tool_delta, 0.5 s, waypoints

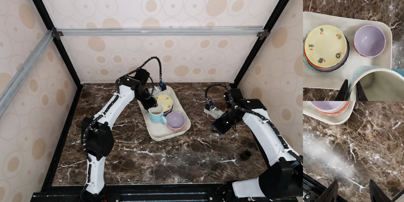R 320 710 403, -17 97 19, 76 0 65, 49. L 24 692 529, 53 82 19, 40 -5 -91, 13. Camera 894, 1 78 62, 100 -1 0

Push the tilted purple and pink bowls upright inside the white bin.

R501500500500500500501 L470496549500501500487
